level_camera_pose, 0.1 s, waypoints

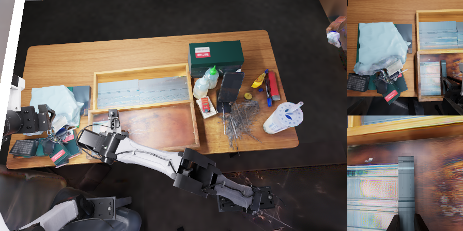R -235 796 199, -19 86 48, 98 16 9, 19. L -400 554 197, -3 87 49, 100 0 7, 92. Camera 857, -1 94 33, 100 1 0
R441699300481586548598516509019 L400639299497587549600500507092

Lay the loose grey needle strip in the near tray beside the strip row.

R441700300481586547598516510000
